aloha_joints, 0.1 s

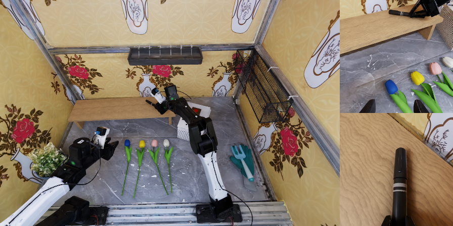R joints 21 137 118 -25 -23 -19, 563 -17 121, 49 60 -64, 77 -64 -1, 15. L joints -19 47 27 -6 5 3, 285 187 180, 81 -39 -44, -43 -90 0, 43. Camera -132 -97 878, 64 0 -76, -2 -100 -2
[-0.331, 0.827, 0.479, -0.111, 0.094, 0.049, 0.47, 0.375, 2.389, 2.062, -0.429, -0.404, -0.333, 0.16]

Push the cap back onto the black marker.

[-0.331, 0.828, 0.479, -0.111, 0.094, 0.049, 0.48, 0.378, 2.398, 2.056, -0.404, -0.390, -0.314, 0.00]
